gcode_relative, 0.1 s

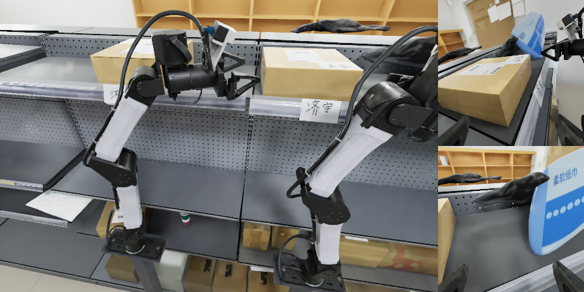R 163 -429 599, 94 -34 -6, -34 -94 0, 91. L 163 -45 615, 42 -90 3, -89 -42 -18, 91. Camera -399 -72 791, 80 14 -59, 17 -99 0

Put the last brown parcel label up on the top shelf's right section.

T1 G91 G1 X0.2 Y-0.5 Z-0.1 A0.0 B0.0 C0.0 S91.8
T2 G91 G1 X-0.3 Y-0.2 Z-0.2 A0.0 B0.0 C0.0 S91.7
